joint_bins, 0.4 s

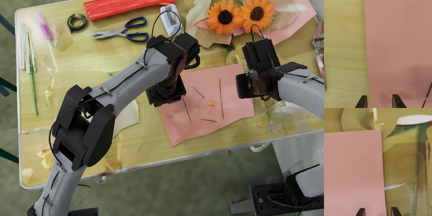R joints 13 90 46 -24 8 11, 321 -262 35, 38 -7 -92, -1 -100 7, 29. L joints -46 135 114 -73 -1 -57, 304 -7 39, -4 6 -100, 17 -98 -6, 29. Camera -25 22 852, 36 -3 -93, -13 -99 -2

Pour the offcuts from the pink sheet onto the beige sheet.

131 128 127 129 133 132 77 128 129 128 128 129 128 78
